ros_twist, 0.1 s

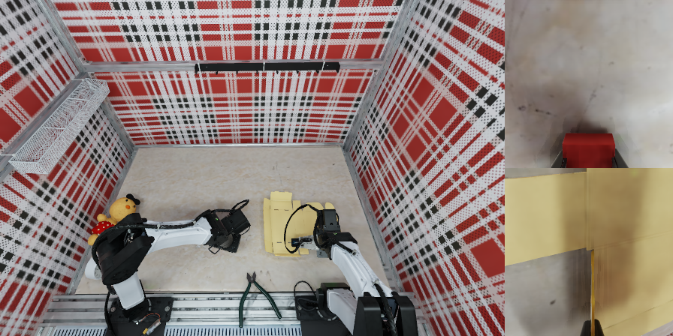R 210 -331 32, 36 -17 -92, 93 1 37, 2. L 214 27 17, 24 -6 -97, -28 -96 -1, 30. Camera -120 -68 875, 64 0 -77, -1 -100 -1

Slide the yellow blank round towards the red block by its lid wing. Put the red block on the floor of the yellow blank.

right_twist: {linear: {x: -0.023, y: 0.020, z: 0.006}, angular: {x: 0.01, y: 0.05, z: -0.15}}
right_gripper: {position: 0.000}
left_twist: {linear: {x: -0.007, y: 0.007, z: 0.035}, angular: {x: 0.00, y: 0.00, z: 0.00}}
left_gripper: {position: 0.000}
